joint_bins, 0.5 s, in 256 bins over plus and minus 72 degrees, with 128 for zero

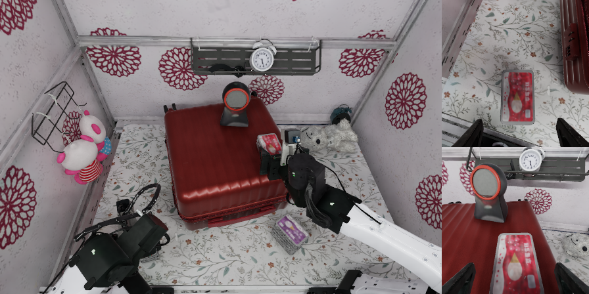R joints 45 70 59 -5 34 11, 332 -93 322, 96 18 -22, 18 -98 -2, 88. L joints -43 36 48 -83 -30 -55, 132 296 180, 56 18 -81, 30 -95 0, 79. Camera -121 77 879, 64 -2 -77, -1 -100 1

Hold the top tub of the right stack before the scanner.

128 128 127 128 128 128 242 128 128 128 128 128 128 220
